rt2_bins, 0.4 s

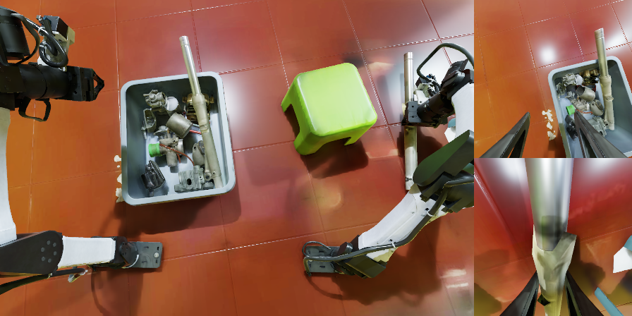R 415 -557 44, 7 -12 -99, -8 -99 12, 33. L 391 333 299, 53 -4 -85, -9 -100 -1, 63. Camera 90 -24 784, 26 2 -97, 2 -100 -2

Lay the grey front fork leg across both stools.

0 128 127 127 128 129 127 255 128 128 128 128 128 128 78
